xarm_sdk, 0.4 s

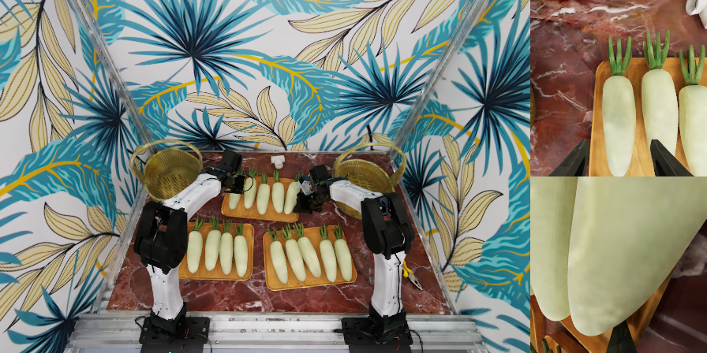R 409 -89 21, 10 53 -84, 15 -84 -51, 0. L 474 158 102, 53 -5 -84, -9 -100 -1, 56. Camera -100 37 889, 62 0 -79, 0 -100 1
right.set_servo_cartesian([409.4, -89.1, 21.2, -148.7, -9.3, 4.7])
right.set_gripper_position(0)
left.set_servo_cartesian([474.2, 157.6, 102.0, -179.6, -32.5, -5.7])
left.set_gripper_position(508)

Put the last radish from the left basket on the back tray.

right.set_servo_cartesian([392.5, -100.5, -0.5, -152.2, -5.2, 4.6])
left.set_servo_cartesian([475.6, 157.7, 119.1, -180.0, -34.1, -5.4])
left.set_gripper_position(498)
